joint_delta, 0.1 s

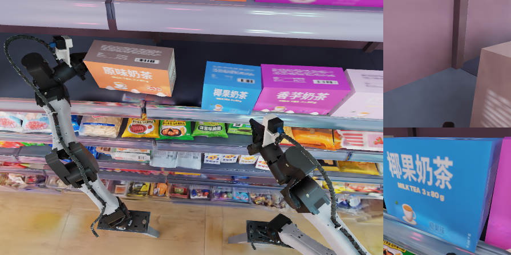R joints 38 50 59 -10 13 0, 276 -141 324, 90 43 -3, 43 -90 1, 0. L joints 31 111 112 3 71 -5, 500 427 349, 77 -63 2, -63 -77 3, 0. Camera -81 27 894, 49 3 -87, 8 -100 1

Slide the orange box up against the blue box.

L473556547458510483500
